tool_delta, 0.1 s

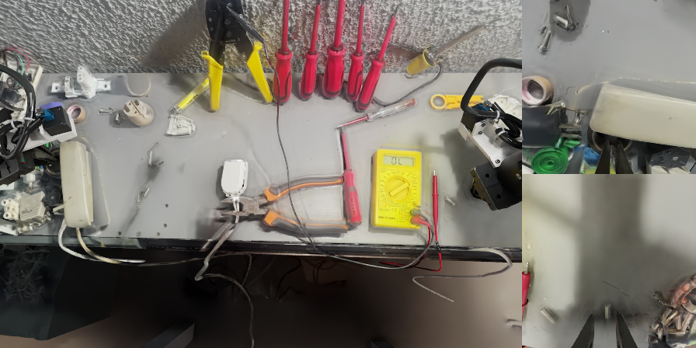R 322 595 101, 0 100 -2, 93 1 38, 18. L -382 564 153, 24 97 7, 35 -2 -94, 3. Camera 609, -5 98 21, 100 5 0

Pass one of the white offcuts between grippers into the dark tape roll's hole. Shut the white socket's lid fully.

R500501502500499499501 L500500500500500500513
